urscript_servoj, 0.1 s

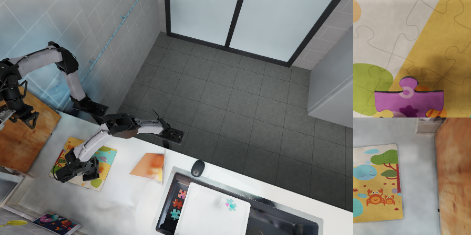R joints -14 77 98 -84 -6 -11, 275 -295 500, 47 1 -88, -1 -100 -2, 92. L joints -37 126 103 -67 1 22, 341 -1 239, 0 1 -100, -86 -52 0, 45. Camera 392 458 1323, -41 -15 -90, -34 94 0
servoj([-0.2402, 1.3361, 1.7191, -1.4712, -0.1069, -0.1966]) # right
rq_move(0) # right
servoj([-0.6371, 2.1950, 1.7977, -1.1672, 0.0091, 0.3859]) # left
rq_move(131) # left

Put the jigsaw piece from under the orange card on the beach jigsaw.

servoj([-0.6369, 2.2081, 1.7547, -1.1146, 0.0068, 0.3892]) # left
rq_move(143) # left
